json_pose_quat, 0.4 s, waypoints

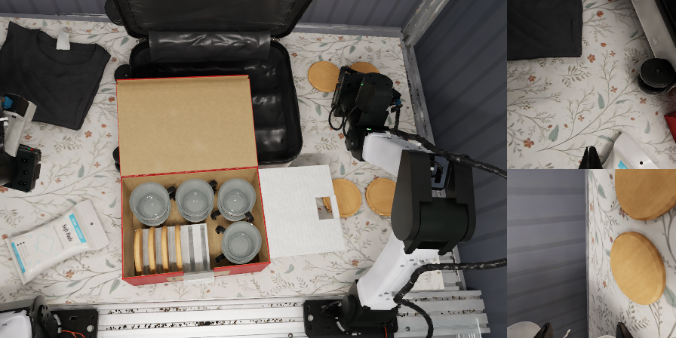R 533 -328 98, 91 0 -42, -42 0 -91, 45. L 292 306 182, 54 -15 -83, -26 -97 1, 0. Camera 1 7 886, 35 -13 -93, -4 -99 12
{"right": {"position": [0.533, -0.328, 0.098], "rotation": [0.379, -0.595, 0.599, -0.380], "gripper": 0.045}, "left": {"position": [0.292, 0.306, 0.182], "rotation": [0.041, 0.948, -0.125, 0.290], "gripper": 0.000}}

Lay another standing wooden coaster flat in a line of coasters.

{"right": {"position": [0.428, -0.234, 0.152], "rotation": [0.288, -0.772, 0.453, -0.342]}, "left": {"rotation": [0.041, 0.948, -0.125, 0.291]}}
